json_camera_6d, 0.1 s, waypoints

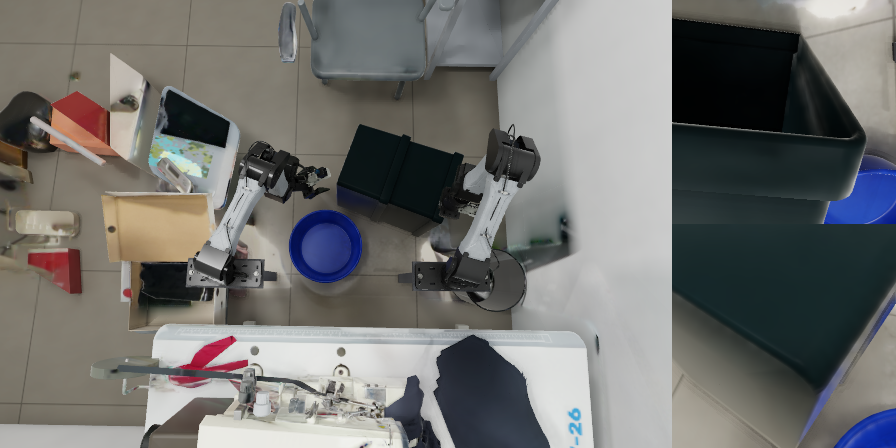R -44 -159 1338, 80 -11 59, 26 95 -18, 60. L 386 -56 1258, 0 16 99, -24 96 -16, 0. Camera 1705, 0 -16 -99
{"right": {"position": [-0.044, -0.159, 1.338], "rotation": [0.545, -0.293, -0.786, 0.258, 0.950, -0.175], "gripper": 0.060}, "left": {"position": [0.386, -0.056, 1.258], "rotation": [0.972, 0.232, -0.040, -0.236, 0.959, -0.157], "gripper": 0.000}}

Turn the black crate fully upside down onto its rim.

{"right": {"position": [-0.044, -0.160, 1.338], "rotation": [0.546, -0.284, -0.788, 0.256, 0.952, -0.167], "gripper": 0.061}, "left": {"position": [0.391, -0.060, 1.263], "rotation": [0.936, 0.329, -0.127, -0.347, 0.923, -0.167], "gripper": 0.000}}
